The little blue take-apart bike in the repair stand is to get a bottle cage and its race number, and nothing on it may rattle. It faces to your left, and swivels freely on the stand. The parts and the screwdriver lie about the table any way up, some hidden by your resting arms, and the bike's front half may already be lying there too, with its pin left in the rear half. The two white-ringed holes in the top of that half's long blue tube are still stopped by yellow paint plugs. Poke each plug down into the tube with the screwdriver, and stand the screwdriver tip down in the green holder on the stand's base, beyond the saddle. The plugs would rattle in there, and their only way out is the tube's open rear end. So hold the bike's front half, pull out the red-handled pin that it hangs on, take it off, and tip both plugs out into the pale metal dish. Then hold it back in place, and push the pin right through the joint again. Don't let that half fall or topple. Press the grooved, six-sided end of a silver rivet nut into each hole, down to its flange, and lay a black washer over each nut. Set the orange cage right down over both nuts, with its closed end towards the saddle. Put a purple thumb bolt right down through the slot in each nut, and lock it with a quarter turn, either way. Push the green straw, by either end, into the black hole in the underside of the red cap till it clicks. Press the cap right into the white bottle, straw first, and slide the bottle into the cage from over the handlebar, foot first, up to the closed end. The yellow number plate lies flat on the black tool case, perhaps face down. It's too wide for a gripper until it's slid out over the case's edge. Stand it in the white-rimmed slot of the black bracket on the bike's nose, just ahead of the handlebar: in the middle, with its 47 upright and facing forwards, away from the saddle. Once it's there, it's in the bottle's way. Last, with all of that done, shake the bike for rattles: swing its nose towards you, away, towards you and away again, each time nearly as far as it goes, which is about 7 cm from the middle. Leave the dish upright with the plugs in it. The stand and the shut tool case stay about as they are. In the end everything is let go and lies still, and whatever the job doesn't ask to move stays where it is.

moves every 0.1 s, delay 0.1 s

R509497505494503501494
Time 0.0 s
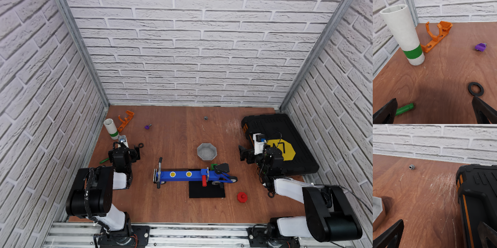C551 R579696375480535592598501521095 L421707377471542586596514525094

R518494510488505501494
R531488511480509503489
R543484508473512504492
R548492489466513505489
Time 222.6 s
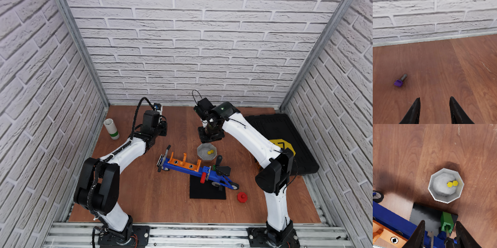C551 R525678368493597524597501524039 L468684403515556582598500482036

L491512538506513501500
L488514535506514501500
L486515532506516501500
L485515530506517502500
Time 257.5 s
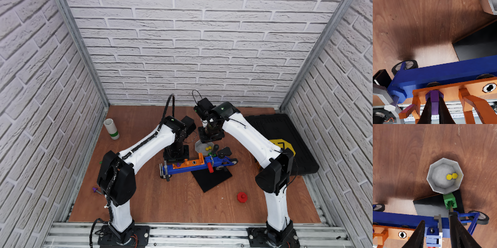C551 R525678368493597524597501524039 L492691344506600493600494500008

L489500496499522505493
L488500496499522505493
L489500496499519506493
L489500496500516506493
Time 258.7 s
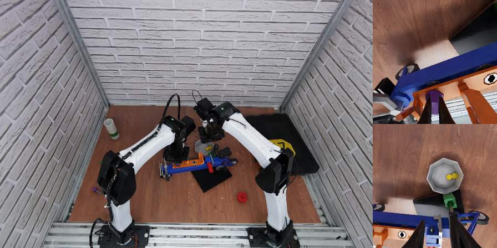C551 R525678368493597524597501524039 L492691345505600493598494479008

L491500496498501505493
L491500495498499504493
L492500494497499503493
L493500494497499503493
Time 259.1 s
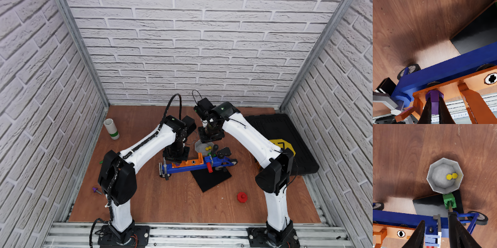C551 R525678368493597524597501524039 L491691345503600494597496477008

L494500493497499502493
L494500493497499502493
L495500494497499502493
L495500494497499502493
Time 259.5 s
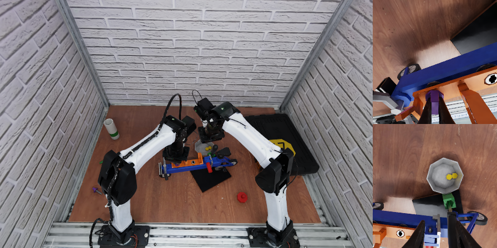C551 R525678368493597524597501524039 L491691345502600494597497477008

L496500494
L497500495
L498500496
L498500496
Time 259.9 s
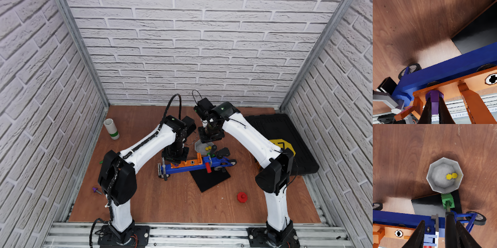C551 R525678368493597524597501524039 L490691345501600493598498478008

L498500496
L498500496
L499500496
L499500496
L499500496
L499500496
L499500496
L499500496
R500496500 L499500496
R500491500 L499500496
R502483501 L499500496498501500493
R503478502 L499500496498503500493
R510485500499501499500 L498500496498505500493
R515495497498500497500 L498500497499507500493
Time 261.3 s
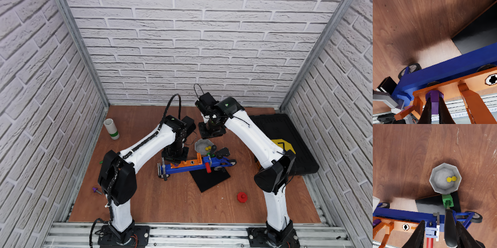C551 R524668370489595529597504524039 L490691345501600493597498477008

R518502495497500496500 L498500497499507500493
R519498497500500498500 L498500497499507500493
R518492498 L498500497499507501493
R516488499504500501500 L498500497499507501493
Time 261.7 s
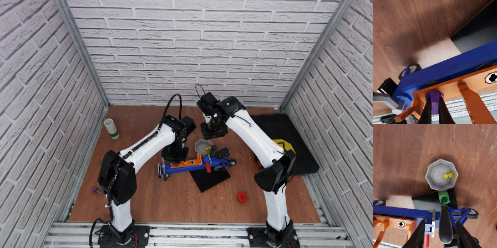C551 R529670367493597525597501524039 L490691345501600493596497474008

R512488502505499502500 L498500497499507501493
R511491503504499501500 L498500497499507501493
R509494504503500501500 L497500497499506501493
R506496504 L497500497499508501493
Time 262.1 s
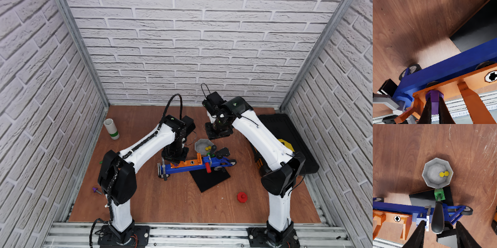C551 R532668367492596528597501524039 L490691345501600493596496472008

R504497503 L497500497499510501493
R503496503 L497500496499512502493
R503496503 L497500496499513502493
R503496503 L496500496499513502493
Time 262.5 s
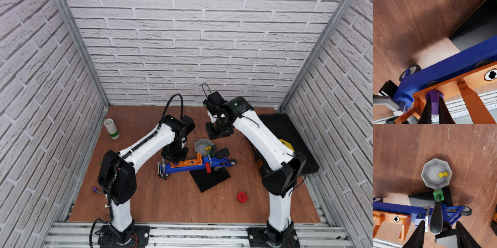C551 R532668367492596528597501524039 L490691346502600493594496467008

R503496502 L496501496499514502493
R502497501 L496501496499515502493
R501499501 L497501497499513502493
L497500498500512502493
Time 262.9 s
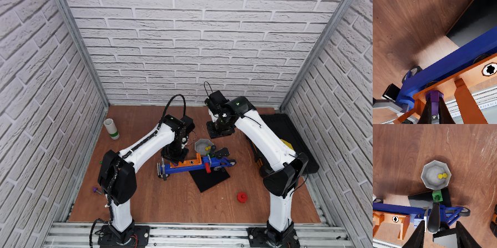C551 R533666368491595530597502524039 L490691345501600492590496456008

L497500498500511502493
L497500499500511502493
L497500499500511502493
L497500499501508502493
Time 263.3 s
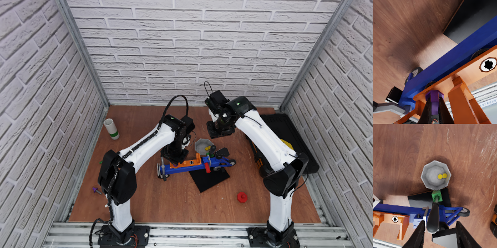C551 R533666368491595530597502524039 L489691345500600492586495448008

L497500499501506502493
L497500499501504502493
L497500499501503502493
L497500499501502502493
